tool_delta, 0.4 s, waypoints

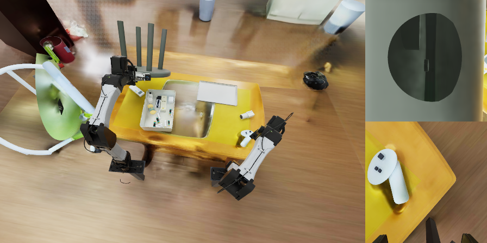R 444 797 317, 36 91 22, 55 -1 -84, 64. L -261 656 678, 12 57 81, -8 82 -57, 30. Camera 1433, 2 88 48, 100 -2 0

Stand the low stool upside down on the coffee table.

R500500500500500500501 L568466486517514508470
